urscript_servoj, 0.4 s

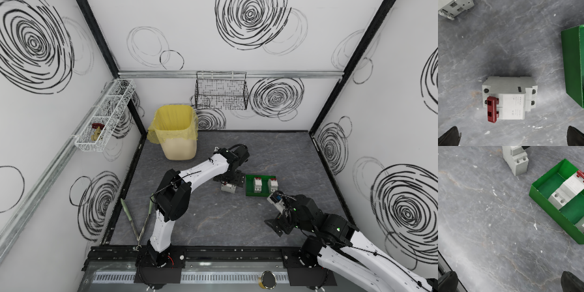R joints 45 31 33 -51 0 0, 136 -165 141, 45 47 -76, 71 -70 0, 90. L joints -45 116 98 -63 -5 -30, 307 12 103, 17 -6 -98, -26 -96 1, 93. Camera -130 64 888, 65 0 -76, 0 -100 0
servoj([0.7891, 0.5424, 0.5831, -0.8972, -0.0065, 0.0031]) # right
rq_move(9) # right
servoj([-0.7847, 2.0238, 1.7145, -1.1069, -0.0830, -0.5229]) # left
rq_move(1) # left

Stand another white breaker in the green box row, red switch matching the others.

servoj([0.7891, 0.5449, 0.5832, -0.8946, -0.0065, 0.0031]) # right
rq_move(8) # right
servoj([-0.7819, 2.0268, 1.7100, -1.1079, -0.0822, -0.5183]) # left
rq_move(0) # left
